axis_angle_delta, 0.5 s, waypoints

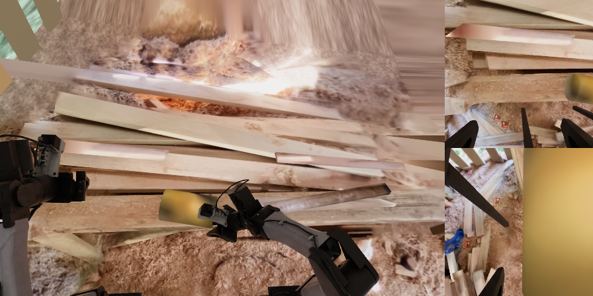R 215 -18 53, -3 71 -71, 97 -16 -20, 35. L 279 341 315, 49 -1 -87, -2 -100 0, 92. Camera 8 5 979, 48 -7 -88, -4 -100 6

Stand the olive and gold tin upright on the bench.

right position: 0.5 -0.1 0.0; rotation: -0.43 -0.60 -0.67 1.5; gripper: 3.4
left position: 0.0 0.0 0.0
